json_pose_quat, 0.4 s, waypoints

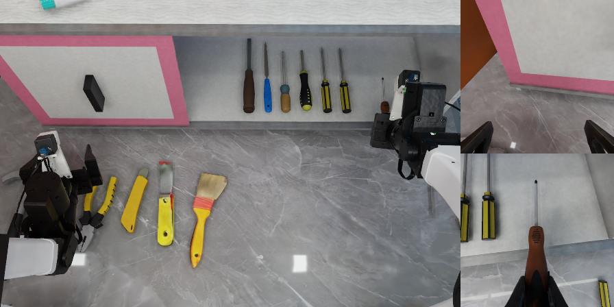R 419 -329 100, 61 -8 -79, -13 -99 0, 23. L 361 339 84, 92 22 -34, 20 -98 -7, 96. Camera -1 -9 879, 42 1 -91, 0 -100 -1
{"right": {"position": [0.419, -0.329, 0.100], "rotation": [0.022, 0.944, -0.062, 0.324], "gripper": 0.023}, "left": {"position": [0.361, 0.339, 0.084], "rotation": [0.089, -0.816, -0.062, -0.568], "gripper": 0.096}}

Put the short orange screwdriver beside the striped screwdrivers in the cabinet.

{"right": {"position": [0.477, -0.311, 0.095], "rotation": [0.001, 0.945, -0.011, 0.328], "gripper": 0.006}}
